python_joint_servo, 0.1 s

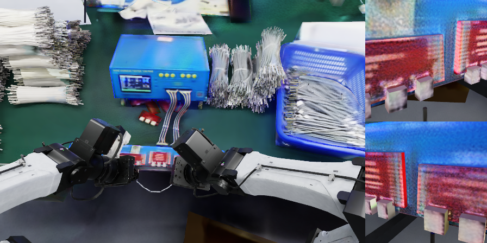R joints 52 95 47 -13 -7 60, 211 -8 29, 20 45 -87, -7 -88 -47, 2. L joints -33 82 36 -20 20 -36, 212 104 35, 13 -49 -86, -6 -87 49, 2. Camera 0 1 698, 50 -4 -87, -2 -100 3
right.servo_j([0.906, 1.665, 0.821, -0.229, -0.117, 1.052])
right.gripper.move(0.002)
left.servo_j([-0.576, 1.430, 0.625, -0.351, 0.349, -0.633])
left.gripper.move(0.002)

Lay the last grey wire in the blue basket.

right.servo_j([0.912, 1.637, 0.791, -0.215, -0.126, 1.066])
right.gripper.move(0.000)
left.servo_j([-0.588, 1.414, 0.606, -0.343, 0.346, -0.652])
left.gripper.move(0.000)
